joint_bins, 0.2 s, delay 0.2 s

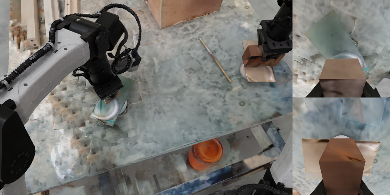R joints -15 124 111 -77 0 81, 405 -409 113, 0 -1 -100, -100 10 0, 40. L joints -33 118 103 -73 0 30, 343 79 115, 3 -2 -100, -89 -45 -2, 51. Camera 2 1 718, 45 -5 -89, -13 -99 -2

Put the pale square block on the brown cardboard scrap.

128 128 128 128 128 128 78 129 128 128 128 128 129 109
